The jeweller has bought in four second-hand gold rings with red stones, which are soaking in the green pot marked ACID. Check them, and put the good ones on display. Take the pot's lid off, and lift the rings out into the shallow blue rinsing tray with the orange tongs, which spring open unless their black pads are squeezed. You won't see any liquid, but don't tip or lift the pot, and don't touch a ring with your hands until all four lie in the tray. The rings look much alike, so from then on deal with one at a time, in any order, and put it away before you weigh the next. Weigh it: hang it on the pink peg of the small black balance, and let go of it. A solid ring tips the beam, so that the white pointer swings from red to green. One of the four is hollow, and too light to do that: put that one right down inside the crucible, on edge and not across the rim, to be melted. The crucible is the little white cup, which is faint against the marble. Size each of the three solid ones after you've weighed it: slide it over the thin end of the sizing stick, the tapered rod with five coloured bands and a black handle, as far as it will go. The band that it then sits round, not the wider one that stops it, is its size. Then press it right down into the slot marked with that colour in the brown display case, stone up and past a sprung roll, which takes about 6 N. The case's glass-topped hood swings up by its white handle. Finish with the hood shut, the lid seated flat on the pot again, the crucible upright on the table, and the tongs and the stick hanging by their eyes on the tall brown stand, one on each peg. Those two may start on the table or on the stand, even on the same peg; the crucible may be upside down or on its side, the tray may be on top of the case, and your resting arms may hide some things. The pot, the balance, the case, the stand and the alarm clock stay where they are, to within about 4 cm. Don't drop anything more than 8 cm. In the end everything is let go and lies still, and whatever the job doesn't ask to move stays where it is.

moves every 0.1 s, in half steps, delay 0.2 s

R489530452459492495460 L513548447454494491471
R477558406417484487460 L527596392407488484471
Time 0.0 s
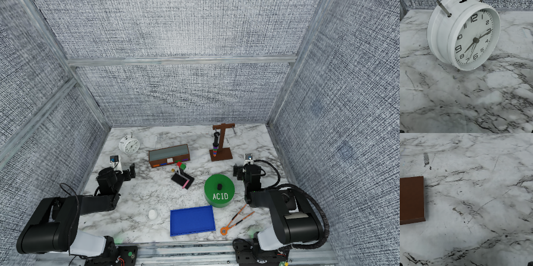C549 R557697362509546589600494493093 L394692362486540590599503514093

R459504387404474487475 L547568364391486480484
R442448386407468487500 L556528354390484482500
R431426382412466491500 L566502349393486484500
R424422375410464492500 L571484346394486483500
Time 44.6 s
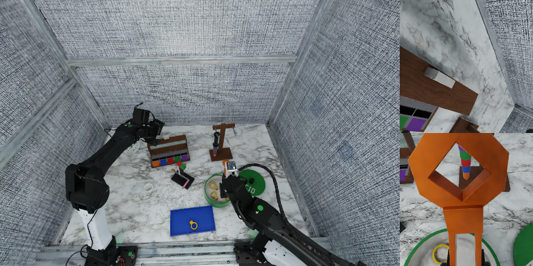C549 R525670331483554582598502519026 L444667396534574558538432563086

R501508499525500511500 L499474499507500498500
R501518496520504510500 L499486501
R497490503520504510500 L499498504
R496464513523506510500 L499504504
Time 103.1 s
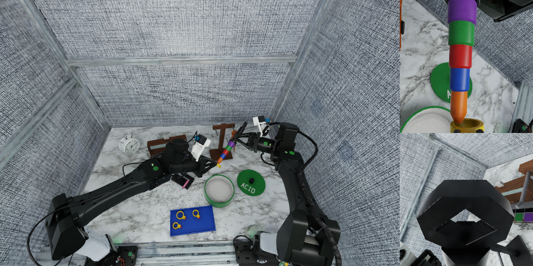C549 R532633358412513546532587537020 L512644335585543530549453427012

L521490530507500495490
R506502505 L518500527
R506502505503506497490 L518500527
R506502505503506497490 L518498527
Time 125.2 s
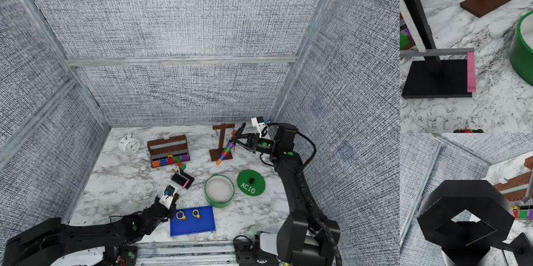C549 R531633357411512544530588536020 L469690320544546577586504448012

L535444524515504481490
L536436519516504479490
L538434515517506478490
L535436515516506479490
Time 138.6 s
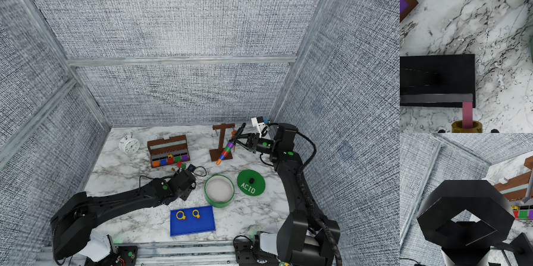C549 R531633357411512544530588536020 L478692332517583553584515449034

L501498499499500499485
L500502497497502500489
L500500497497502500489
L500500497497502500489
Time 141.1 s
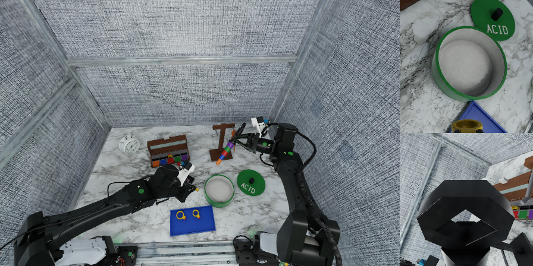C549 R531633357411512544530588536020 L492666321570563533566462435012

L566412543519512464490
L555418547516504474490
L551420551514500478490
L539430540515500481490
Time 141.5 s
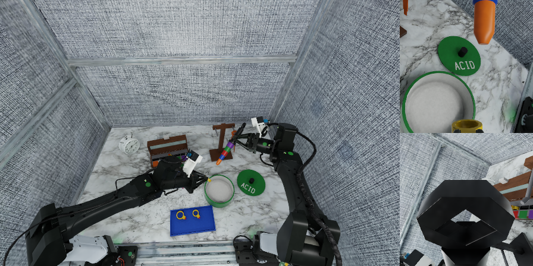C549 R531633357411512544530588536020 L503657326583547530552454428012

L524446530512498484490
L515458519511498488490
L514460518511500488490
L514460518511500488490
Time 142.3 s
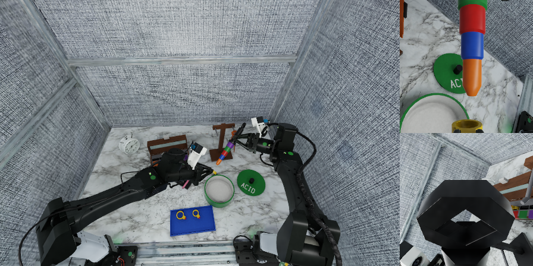C549 R531633357411512544530588536020 L508650331585542531550454427012

L504490504
L500496503
hold
hold
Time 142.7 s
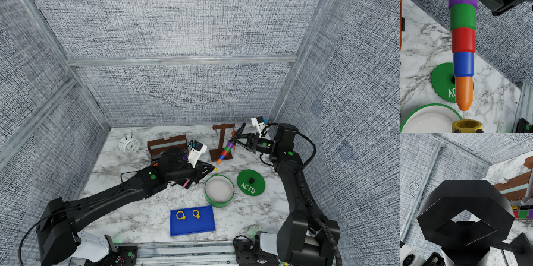C549 R531633357411512544530588536020 L509647332587538533548454425012

L499504499
L499504499
hold
L499504499
L499504499
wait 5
L499504499
hold
L500500503
L502496507
L505492510
L509488514
L511486512
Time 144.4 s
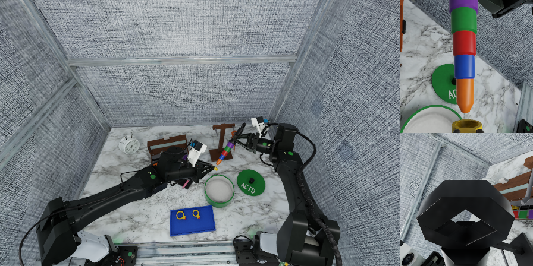C549 R531633357411512544530588536020 L509647332587537533548455425012

L511486512
L510490509
L510492509
L512490511
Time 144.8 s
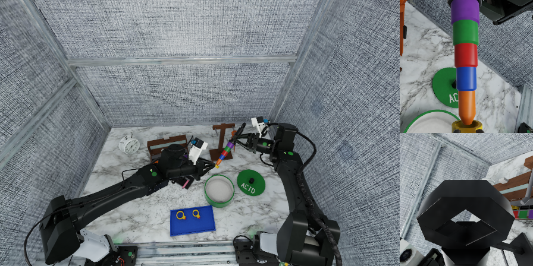C549 R531633357411512544530588536020 L510645334587537533548455425012

L512490511
L511488512
L512490511
L511490512
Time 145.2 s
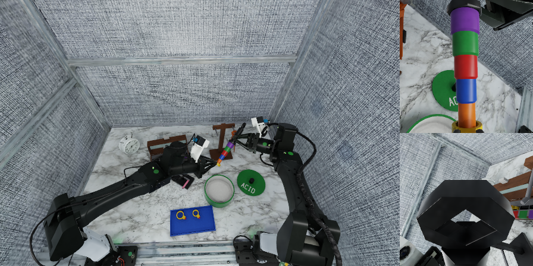C549 R531633357411512544530588536020 L512644336587537533548455425012

L512492511
L512492511
L512490511
L512492511
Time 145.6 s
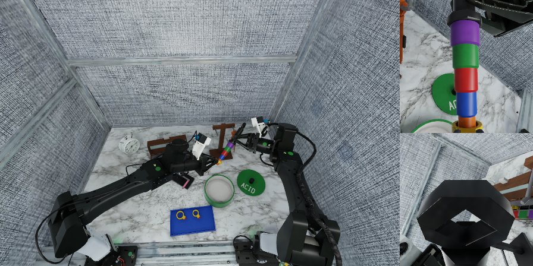C549 R531633357411512544530588536020 L513643338587537533548455425012

L511490512
L511492512
L512490511
L512490511
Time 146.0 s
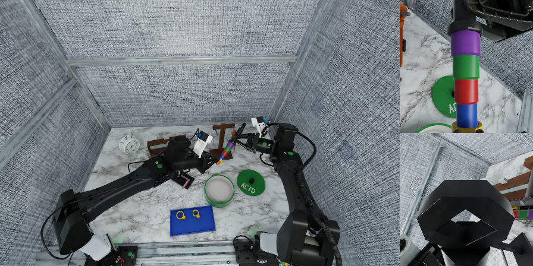C549 R531633357411512544530588536020 L515642339587537533548455425012

L512490511
L510492509
L512492511
L512492511
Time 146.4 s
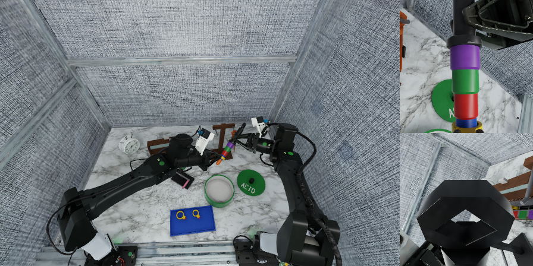C549 R531633357411512544530588536020 L516640341587537533548455425012

L512492511
L512490511
L512488514
L515486513
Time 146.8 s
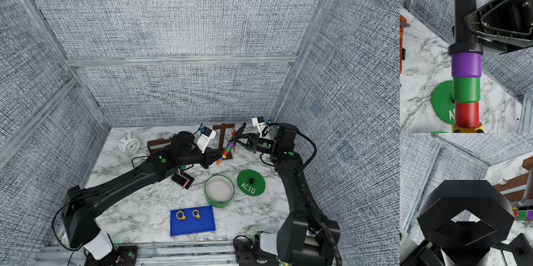C549 R532633357411513545531588536020 L518640343587538532548454425012

R497498497 L516484515
R494498495 L518480516
R494498495 L519478517
R493498493 L500500500500500500490
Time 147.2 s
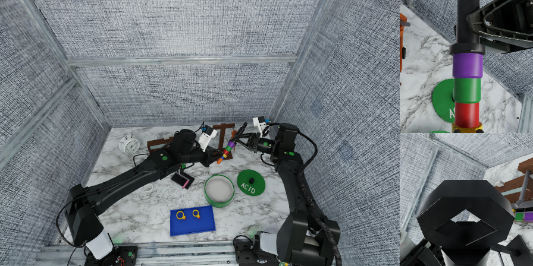C549 R533633358412513546532588536020 L518640344586540531549454426012

R491498492497494503490 L500500500
R490498491497494503490
R490496491497494503490
R490496491497494503490
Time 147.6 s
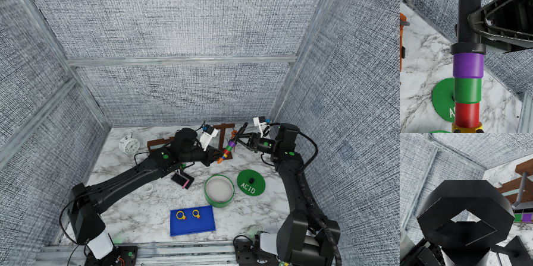C549 R533633358413513547533587536020 L519640344586541530548454426012

R490496491497494503490 L494496492504496496490
R491496492497494503490 L491490484508494491490
R493494493 L482496473510494492490
R500494497 L476502470507494493490
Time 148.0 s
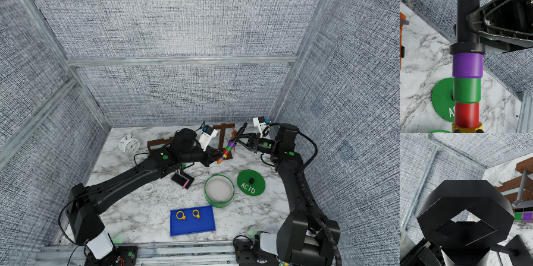C549 R532634358412514546532588536020 L518640343586540530548454425012

R507494504 L470514465503494497490
R513496509504506498490 L464526462
R515498513504508496490 L455542457495492506490
R512498514504508496490 L449554455492492509490
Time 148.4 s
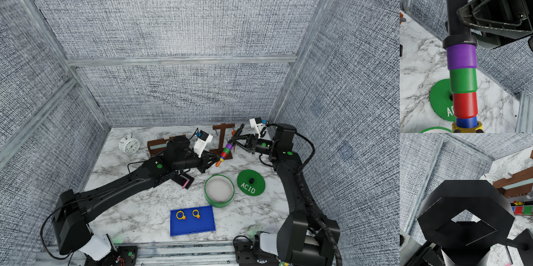C549 R530633356409512541528589536020 L514641338588535532546455423012

R512498514504508496490 L428566481483478519490
R510504509500508497490 L414574509475466528490
R509508508500508497490 L394558552473450533490
R506510508500506497490 L373550587474438535490
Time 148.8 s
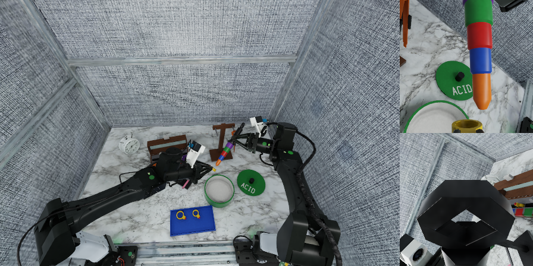C549 R530632356410511541528589537020 L506650332584541535552455427012

R505508507500506497490 L360548608476430535490
R503508505 L360536614479428532490
R503508503 L366540608479428532490
R501508501 L364554604476428535490
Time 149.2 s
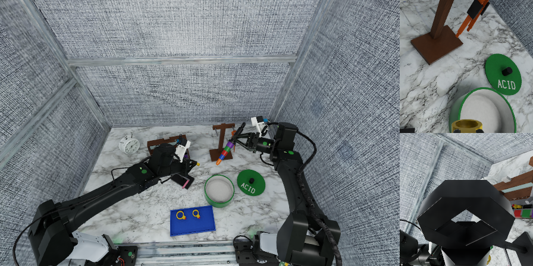C549 R531632357410512543529588536020 L488657346565556551576459450012

R501506499 L357576587472430540490
R500504497 L351586573470432543490
L350594562470436546490
L354598554470438548490
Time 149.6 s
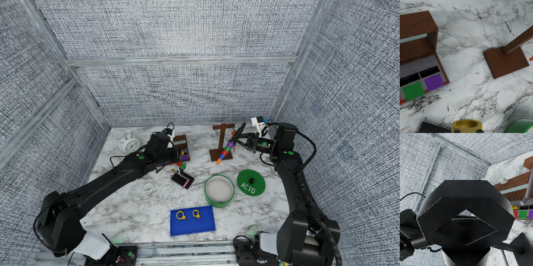C549 R531633357411513544530588536020 L468664364535569564593469482012

L372594546473448545490
L389590540477454541490
L422574532485468529490
L449562527490478520490
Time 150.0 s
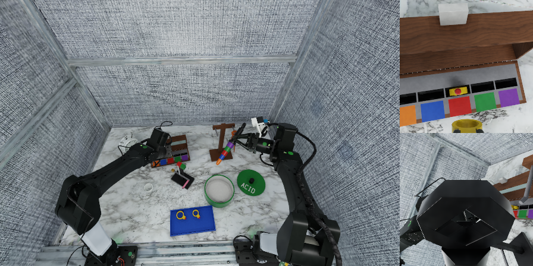C549 R531633357411513544530588535020 L449679375503580560599488511012

L468558514491486513490
L478556510492490509490
L482538505495492506490
L483524501496492507490
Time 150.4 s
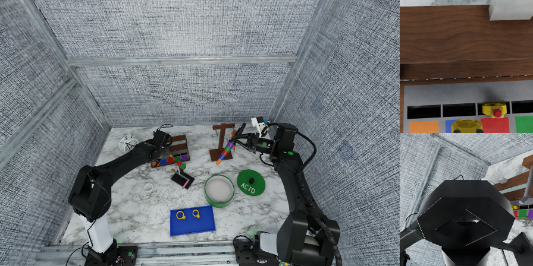C549 R531633357411513544530588535020 L442691379491583554598497520012

L484516494495494506490
L484518491493494507490
L484520488492494509490
L482520487492494509490
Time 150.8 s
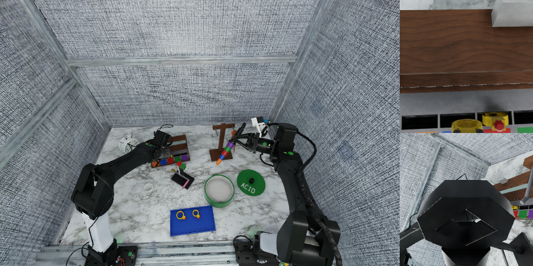C549 R531633357411513544530588536020 L442692381491583555598496521012

L484518488492494509490
L487514488492494506490
L491510489495496503490
L495504493
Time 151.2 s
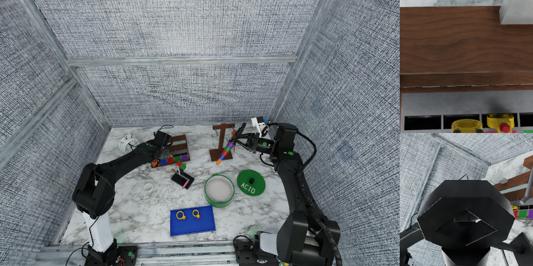C549 R531633357411513544530588536020 L441694380489583554598499522012

hold
hold
hold
hold
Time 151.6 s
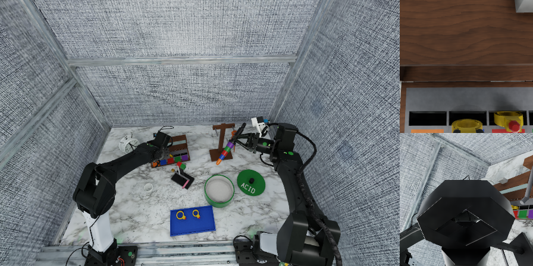C549 R531633357411513544530588536020 L440695379487584552597501524012

L500502500
L501506501
L500510503499502499490
L502512504
L502518504
L504524504
L506526503
L507526504
L506518505
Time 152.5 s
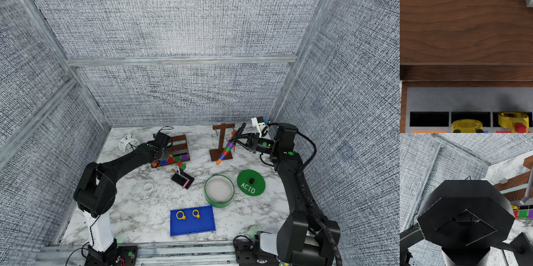C549 R531633357411513544530588536020 L439697379486585551597501524012

L507512507
L506512505
L507512504
L506512503
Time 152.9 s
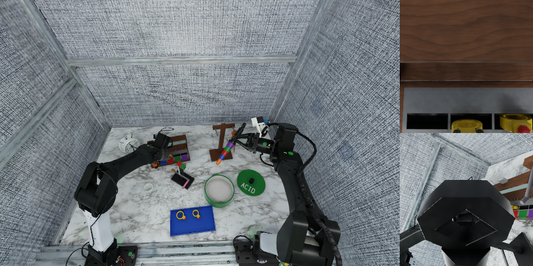C549 R531633357411513544530588536020 L439698379486585552597501524012

L506510503
L506506500
L506502500
L506502500
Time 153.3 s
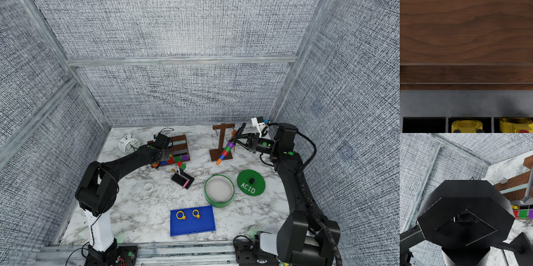C549 R531633357411513544530588536020 L440699380486584552597501524012

L506502500
L506502500
L503502500
L503502500
L503502500
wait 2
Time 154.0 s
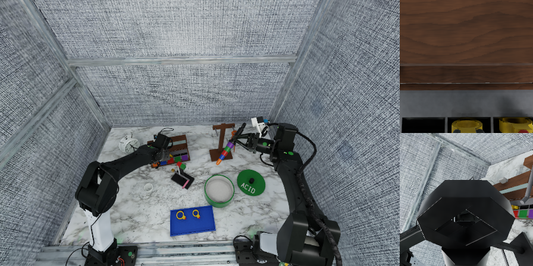C549 R531633357411513544530588536020 L440699380487584552597500524012

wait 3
L501506499
L500512497
L500514497
L500518497
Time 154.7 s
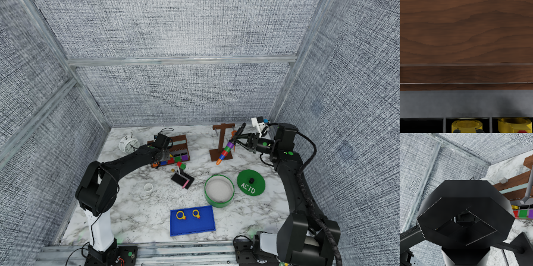C549 R531633357411513544530588536020 L440700380488585552597500523012

L498520496
L497518495
L495518493
L495520493
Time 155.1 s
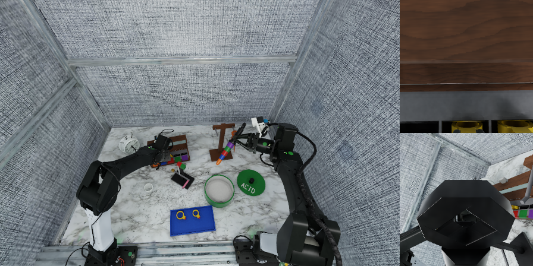C549 R531633357411513544530588536020 L441702380489585552597499523012

L500500500500500500490
hold
L500498500
hold
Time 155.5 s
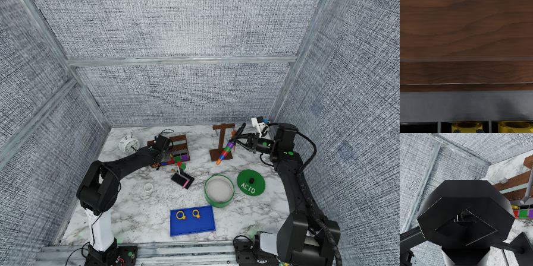C549 R531633357411513544530588536020 L441702380489584553597498523012

L501498499500500500515
L501500499500500500515
L501498499500500500513
hold
L497496500
L497496500
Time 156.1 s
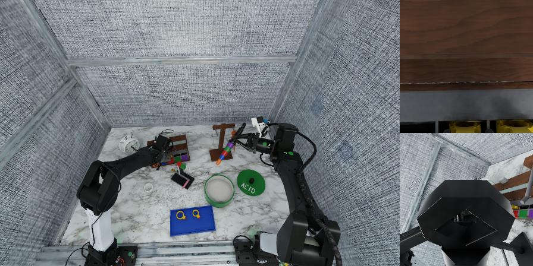C549 R531633357411513544530588536020 L441702380490585552597498522026

L497496500
L496496502
L492476482496498504500
L490454464492498506500
L496430453490504508500
L503400455496512507500
L517394445492538512500
L523404435487562518500
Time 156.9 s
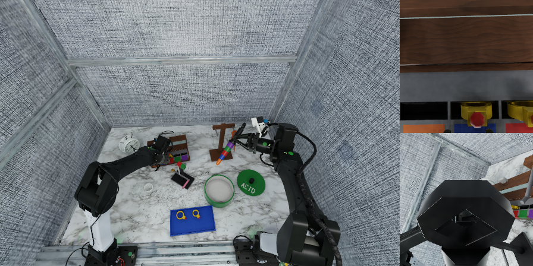C549 R531633357411513544530588536020 L440701375488588547598502521026

L531420409477584522500
L537432388470596524500
L543436377470602521500
L543442372471602520500
